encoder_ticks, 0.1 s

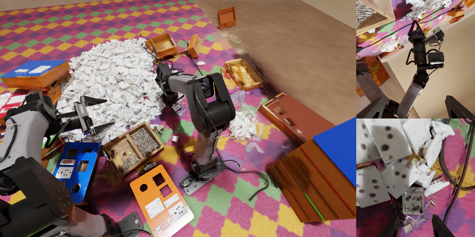R joints -9 95 62 -32 14 -18, 368 -287 71, 35 -29 -89, 4 -95 32, 46. L joints -3 97 81 -63 73 -71, 320 18 241, 0 -95 -31, 86 -15 48, 82. Camera -108 3 707, 47 -32 -82, -55 -83 0
1949,3132,2753,1679,2207,1847,46,2008,3150,2975,1326,2876,1246,82

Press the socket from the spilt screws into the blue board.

1949,3132,2753,1679,2207,1847,47,2007,3152,2982,1311,2882,1249,82
